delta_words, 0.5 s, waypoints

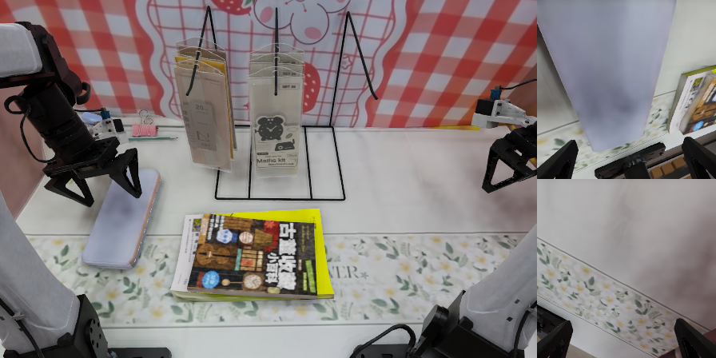R 403 439 353, -21 97 -11, 87 24 43, 94. L -261 470 337, 28 93 -24, 96 -29 -2, 94. Camera 551, 1 78 62, 100 -1 0

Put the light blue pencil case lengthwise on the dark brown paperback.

R right 0 open 1 L left 11 down 6 away 8 tipnear 2 cw 1 tipleft 4 open 1
